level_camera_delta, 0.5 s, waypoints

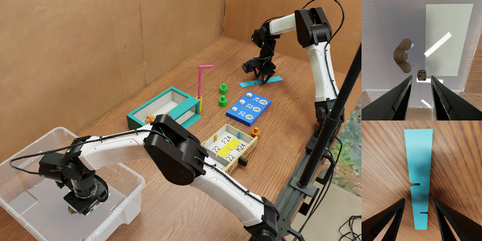R 379 760 1161, 0 100 -1, -29 1 96, 56. L -264 748 466, -11 99 8, 58 -1 81, 36. Camera 779, 0 66 75, 100 0 0

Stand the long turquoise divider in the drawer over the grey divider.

R503502499500500499501 L500500500500500500501
